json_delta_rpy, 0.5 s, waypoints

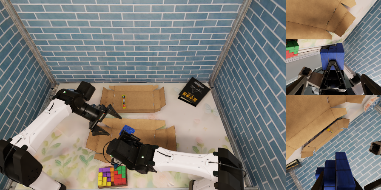R 225 5 204, 83 22 -51, 16 79 59, 35. L 249 62 243, -16 -77 -62, 53 -60 60, 90. Camera -119 -62 895, 64 -1 -77, -1 -100 0

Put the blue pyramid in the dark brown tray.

{"right": {"position": {"x": 0.8, "y": -0.8, "z": 0.1}, "rotation": {"roll": 0.1, "pitch": -0.3, "yaw": -0.5}, "grip": 0.32}, "left": {"position": {"x": -4.9, "y": -20.7, "z": -23.0}, "rotation": {"roll": 0.1, "pitch": 0.2, "yaw": 0.0}, "grip": 1.00}}
